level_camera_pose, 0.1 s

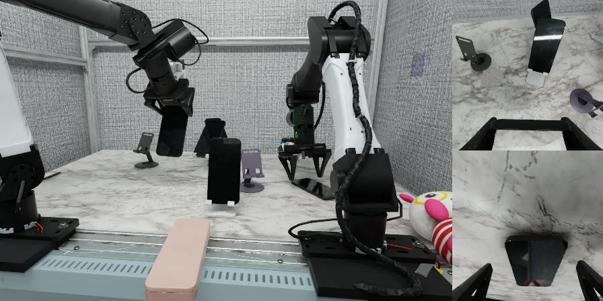R 230 243 772, 6 98 -18, 91 2 41, 97. L -134 62 753, 14 72 68, 98 2 -21, 73. Camera 276, 0 22 98, 100 0 0
R557561443506598482591502541097 L467516438514572568598502479073

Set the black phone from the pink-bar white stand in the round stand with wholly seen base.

R554547442502600491595501532098 L467516438514572568598502479062
